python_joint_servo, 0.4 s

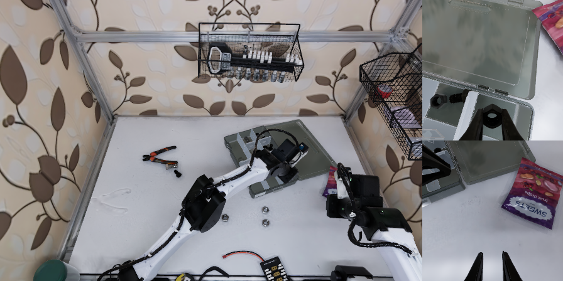R joints -2 49 38 -44 1 0, 236 -316 126, 57 -3 -82, -5 -100 0, 20. L joints -53 152 139 -39 0 2, 400 -217 58, 37 -50 -78, -81 -58 -1, 20. Camera -121 64 881, 63 2 -78, 1 -100 -1
right.servo_j([-0.043, 0.858, 0.661, -0.768, 0.018, 0.005])
right.gripper.move(0.020)
left.servo_j([-0.930, 2.651, 2.432, -0.686, 0.002, 0.029])
left.gripper.move(0.020)

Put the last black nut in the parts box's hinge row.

left.servo_j([-0.927, 2.688, 2.462, -0.680, 0.001, 0.023])
left.gripper.move(0.035)
